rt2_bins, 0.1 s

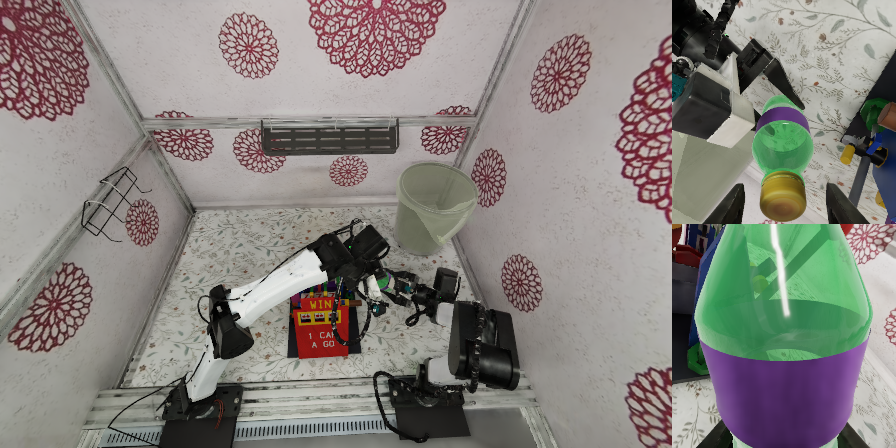R 294 -232 114, 55 80 -25, 79 -39 48, 56. L 252 -167 226, 26 -45 -85, -16 85 -50, 52. Camera -116 -46 884, 65 -3 -76, -4 -100 0

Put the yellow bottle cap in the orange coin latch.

0 128 128 128 128 128 128 212 128 128 128 128 128 128 116
